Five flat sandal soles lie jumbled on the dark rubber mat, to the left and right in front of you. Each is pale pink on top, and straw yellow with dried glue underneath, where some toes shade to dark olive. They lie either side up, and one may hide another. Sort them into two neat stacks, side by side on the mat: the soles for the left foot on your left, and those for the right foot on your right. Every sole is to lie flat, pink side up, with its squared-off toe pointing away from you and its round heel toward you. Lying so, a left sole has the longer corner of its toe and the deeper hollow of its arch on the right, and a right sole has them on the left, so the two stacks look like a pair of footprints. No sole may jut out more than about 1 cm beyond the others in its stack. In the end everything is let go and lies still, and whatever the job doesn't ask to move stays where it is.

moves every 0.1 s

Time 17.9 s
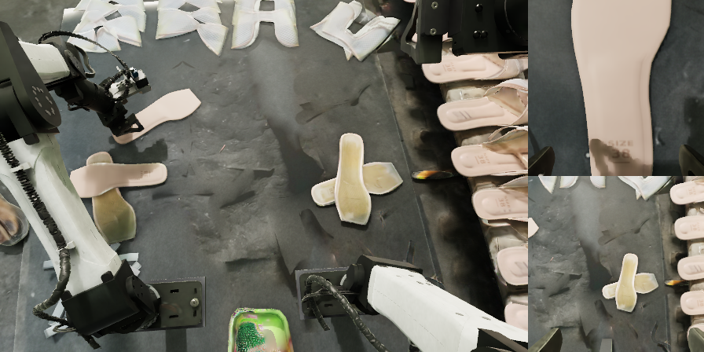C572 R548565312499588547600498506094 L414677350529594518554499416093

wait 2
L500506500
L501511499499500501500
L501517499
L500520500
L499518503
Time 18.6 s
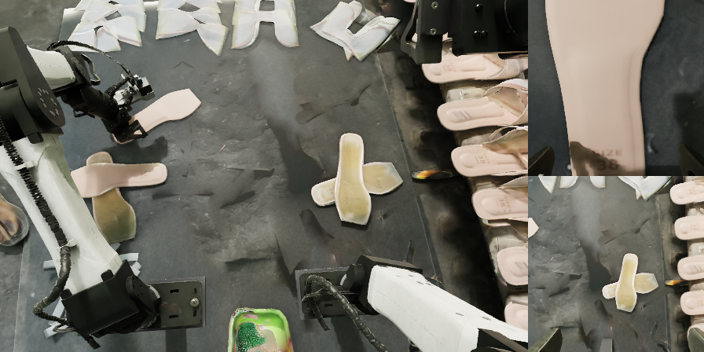C572 R548565312499588547600498506094 L415682347531594514554494416093

L497515507503500503500
L496510509504500503500
L495507510504500503500
L495505510504500503500
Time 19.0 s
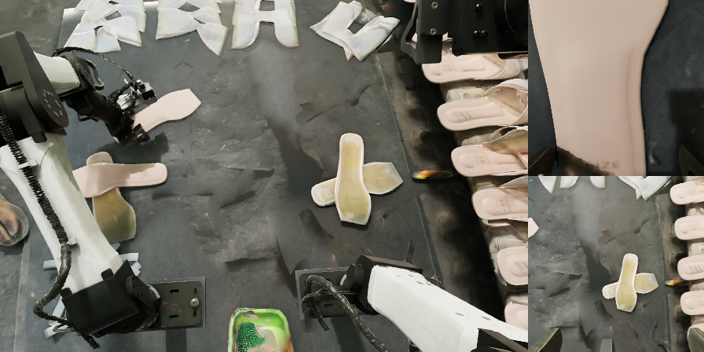C572 R548565312499588547600498506094 L415685346531594514554494416093

L496505509504500503500
L496504508504500503500
L497504508504500503500
L497504507503500503500
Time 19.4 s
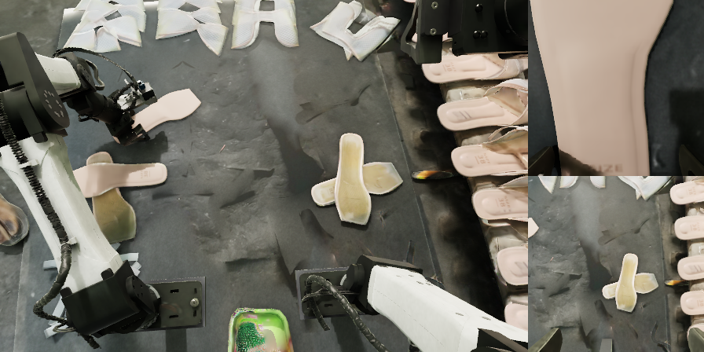C572 R548565312499588547600498506094 L415686347531594514554495416093

L497504507503500503500
L497504506503500503500
L497504506503500503500
L497504506503500503500
L498503504502500502500
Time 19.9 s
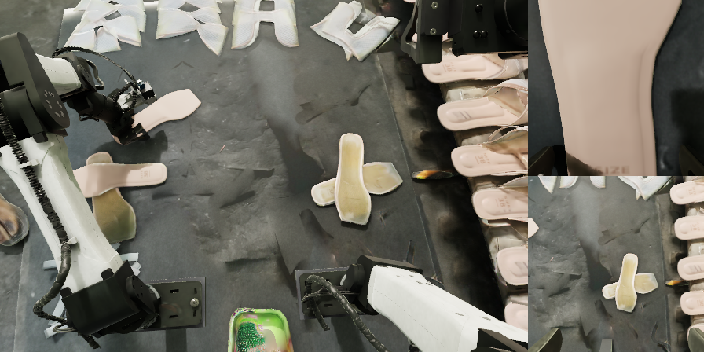C572 R548565312499588547600498506094 L415686348530594517554497416093

L499503502
L499502500
L500502499
L499502498
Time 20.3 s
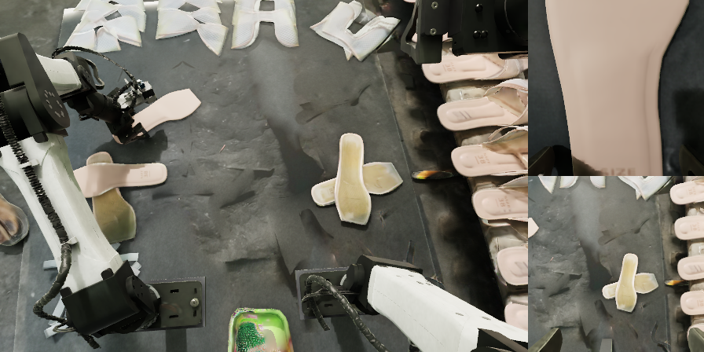C572 R548565312499588547600498506094 L414686349530594518554499416093

L499502498
L499502497
L500502498
L500502498
L500502498
L499502498
L499502498499500501464
L499502498499500501464
L501501497499500500481
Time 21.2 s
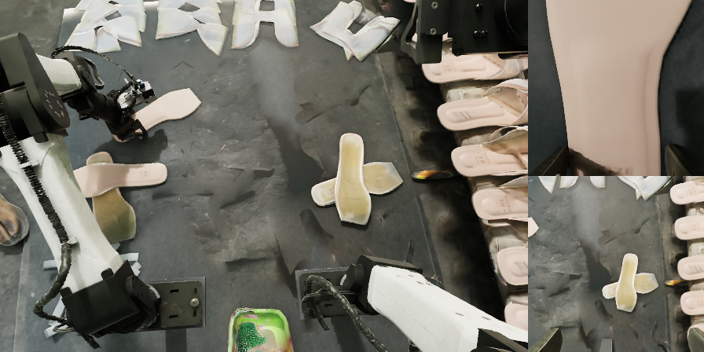C572 R548565312499588547600498506094 L414687350529594519554500416072

L501501496498500500486
L501501496498500500486
L501501496498500500486
L501501496
L501501496
L501496496
L501491496
L501478496
L501465496
L509452495497497500490
L516439497497495500490
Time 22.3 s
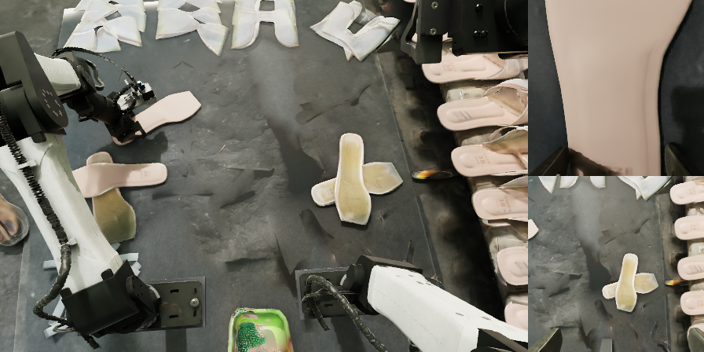C572 R548565312499588547600498506094 L415685346528595514555496417072

L533432502497488502490
L548429509499482504490
L562435505500475505490
L567443502501469506490
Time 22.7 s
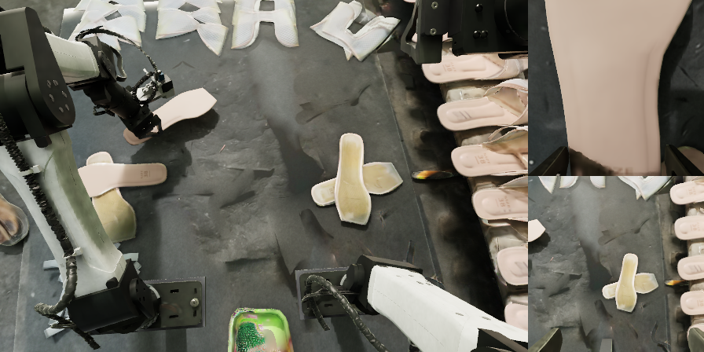C572 R548565312499588547600498506094 L432672340522597507565491425072

L563454498505463507490
L559461497509459507490
L554469494513457506490
L551475495517456504490
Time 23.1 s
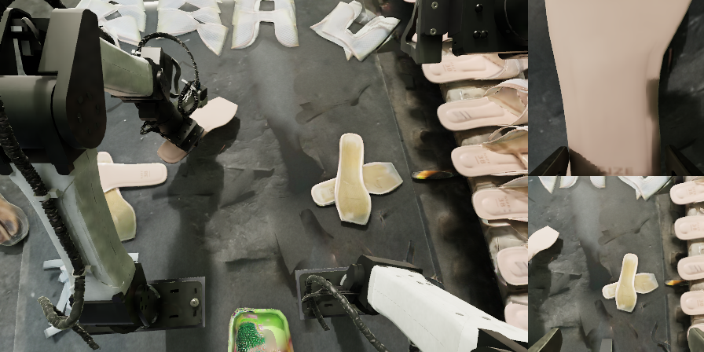C572 R548565312499588547600498506094 L454669327509599505585495448072

L546484493521455501490
L543490492525455499490
L536497495526458496490
L531500502528461494490
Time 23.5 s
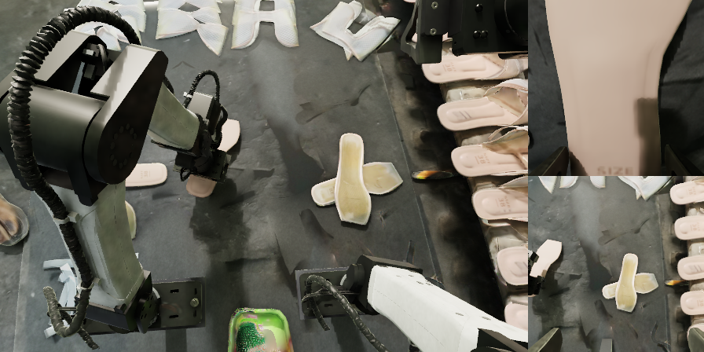C572 R548565312499588547600498506094 L466675310498599513598505480072

L522504517527469492490
L516509525525476492490
L511509529520484493490
L508505527516490494490
